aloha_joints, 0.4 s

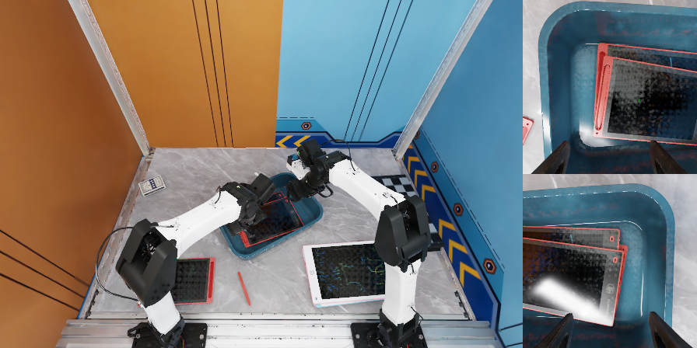R joints 26 115 101 -54 -7 0, 413 -76 125, 26 26 -93, 49 -87 -11, 71. L joints -40 98 78 -56 -16 -70, 307 107 119, 34 7 -94, 50 -86 12, 74. Camera -126 54 875, 64 0 -77, 0 -100 0
[-0.698, 1.713, 1.360, -0.983, -0.278, -1.215, 0.78, 0.462, 2.013, 1.770, -0.950, -0.123, -0.008, 0.75]

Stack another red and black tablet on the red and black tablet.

[-0.668, 1.785, 1.369, -0.929, -0.277, -1.132, 0.77, 0.450, 2.005, 1.675, -0.847, -0.152, 0.075, 0.74]
